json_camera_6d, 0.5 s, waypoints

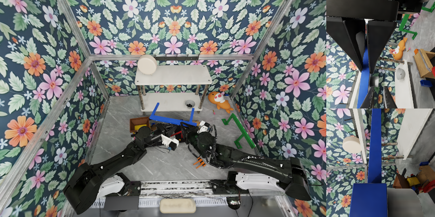R 104 86 710, -47 -58 67, 5 73 68, 11. L 60 100 728, 86 -38 33, 9 76 65, 15. Camera 908, 0 -63 -78
{"right": {"position": [0.104, 0.086, 0.710], "rotation": [0.881, -0.354, 0.315, 0.053, 0.735, 0.676], "gripper": 0.011}, "left": {"position": [0.060, 0.100, 0.728], "rotation": [0.501, 0.528, -0.686, 0.087, 0.757, 0.647], "gripper": 0.015}}

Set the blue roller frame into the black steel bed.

{"right": {"position": [0.102, 0.092, 0.717], "rotation": [0.877, -0.377, 0.298, 0.094, 0.743, 0.663], "gripper": 0.000}, "left": {"position": [0.045, 0.116, 0.726], "rotation": [0.486, 0.525, -0.699, 0.068, 0.775, 0.629], "gripper": 0.018}}
